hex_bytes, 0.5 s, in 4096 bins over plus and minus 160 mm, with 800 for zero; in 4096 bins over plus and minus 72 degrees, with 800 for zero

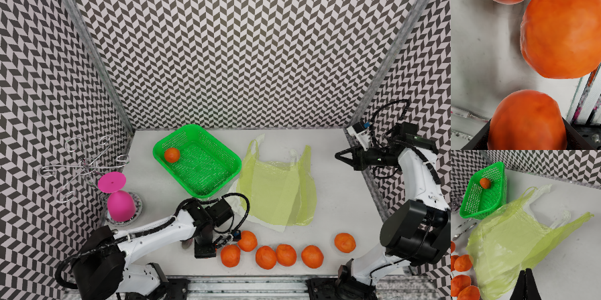R 383 644 486, -67 58 47, 72 35 60, 0. L -74 834 247, 3 100 0, 8 0 -100, 63. Camera 903, -1 78 63, 100 1 0

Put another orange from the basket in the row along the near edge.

800800800800800800FFF8037FD9CF8048037FC65B
